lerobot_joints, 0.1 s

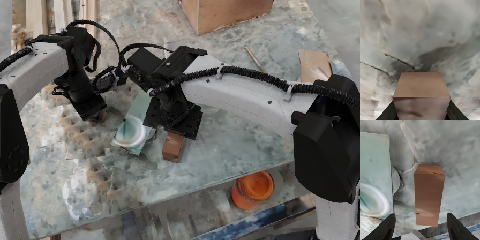R joints 44 117 95 -63 0 68, 295 -9 92, 7 7 -99, -40 -91 -10, 69. L joints -15 127 97 -60 0 47, 405 194 28, -1 0 -100, -88 -47 1, 51. Camera 2 1 718, 45 -5 -89, -13 -99 -2
{"right_j1.pos": 44.3, "right_j2.pos": 116.6, "right_j3.pos": 95.2, "right_j4.pos": -62.6, "right_j5.pos": -0.3, "right_j6.pos": 68.2, "right_grip.pos": 74, "left_j1.pos": -14.6, "left_j2.pos": 127.2, "left_j3.pos": 96.8, "left_j4.pos": -60.4, "left_j5.pos": 0.2, "left_j6.pos": 47.4, "left_grip.pos": 54}

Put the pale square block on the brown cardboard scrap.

{"right_j1.pos": 44.1, "right_j2.pos": 118.4, "right_j3.pos": 95.7, "right_j4.pos": -63.2, "right_j5.pos": -0.2, "right_j6.pos": 68.0, "right_grip.pos": 73, "left_j1.pos": -14.6, "left_j2.pos": 127.2, "left_j3.pos": 96.8, "left_j4.pos": -60.4, "left_j5.pos": 0.2, "left_j6.pos": 47.4, "left_grip.pos": 45}
